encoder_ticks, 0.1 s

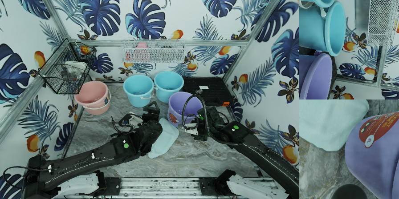R joints 32 63 56 -49 3 -58, 248 -164 191, 48 25 -84, 87 -9 48, 32. L joints -59 70 57 -7 -50 -107, 268 39 315, 95 -21 -24, 24 -2 97, 94. Camera -56 59 807, 63 0 -78, 0 -100 0
2409,2766,2680,1490,2087,1389,32,1380,2850,2694,1972,1474,832,94

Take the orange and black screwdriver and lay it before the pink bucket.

2406,2769,2729,1484,2067,1542,0,1380,2850,2694,1972,1474,832,94
